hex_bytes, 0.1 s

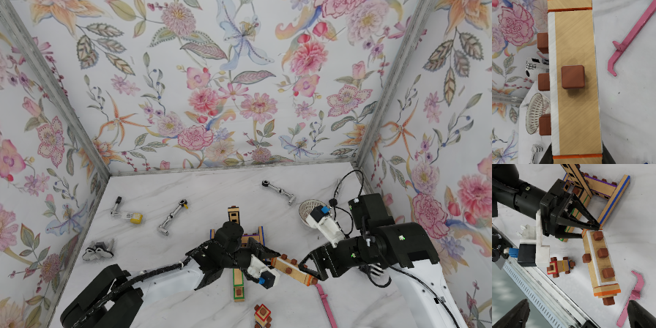R 149 614 266, -59 79 20, 74 42 53, 83. L 68 744 325, 89 44 14, -28 75 -60, 31. Camera 866, -2 72 70, 100 2 0

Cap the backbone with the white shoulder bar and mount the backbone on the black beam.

7F78007FB8008008001BC8097EA7E682381983AFFF
